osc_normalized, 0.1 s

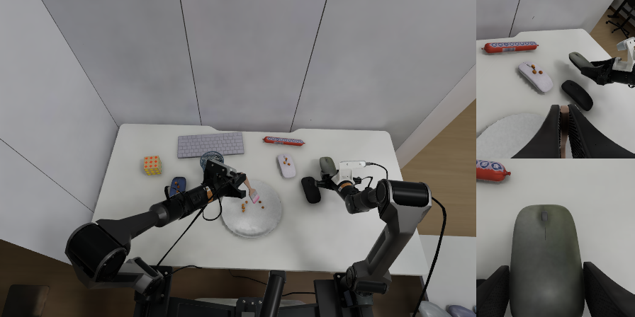R 395 -303 61, 78 9 -62, 10 -99 -2, 56. L 291 39 227, 58 -72 -39, -56 -70 45, 5. Camera -109 46 1029, 50 1 -86, 2 -100 0

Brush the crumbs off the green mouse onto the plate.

[0.021, -0.043, -0.001, -0.003, 0.003, -0.036, 0.70, -0.005, -0.003, -0.001, 0.000, -0.001, 0.013, 1.00]
